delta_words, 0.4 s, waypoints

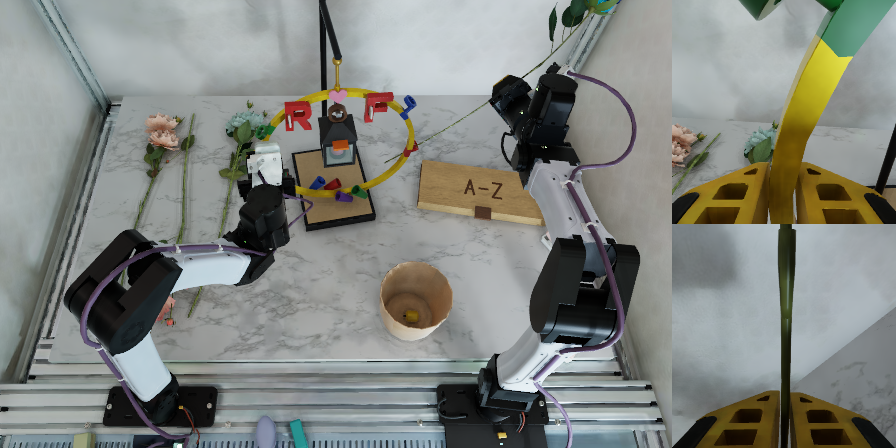R 329 666 689, -5 27 96, 69 70 -16, 4. L -134 738 581, -17 1 99, 99 4 17, 11. Camera 950, 1 87 50, 100 -1 0

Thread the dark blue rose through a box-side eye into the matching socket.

R left 54 down 27 near 17 tipaway 3 cw 4 tipright 1 close 4 L left 4 near 1 tipaway 1 ccw 2 tipright 2 close 11
